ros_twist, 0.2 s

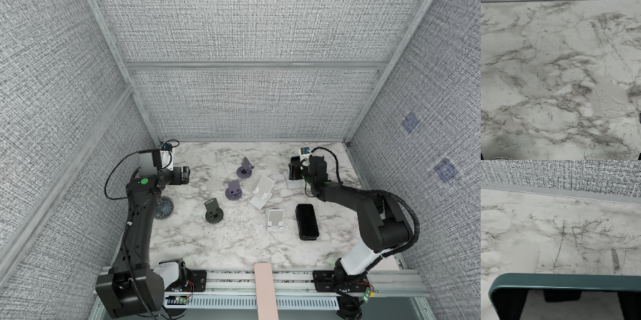R 466 -200 126, 87 18 -46, 20 -98 0, 72. L 338 329 247, 73 -5 -68, -6 -100 1, 98. Camera -127 67 876, 64 1 -77, 0 -100 -1

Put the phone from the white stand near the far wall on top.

right_twist: {linear: {x: -0.033, y: -0.004, z: 0.144}, angular: {x: 0.01, y: 0.21, z: -0.12}}
right_gripper: {position: 0.030}
left_twist: {linear: {x: 0.000, y: 0.000, z: 0.000}, angular: {x: 0.00, y: 0.00, z: 0.00}}
left_gripper: {position: 0.098}
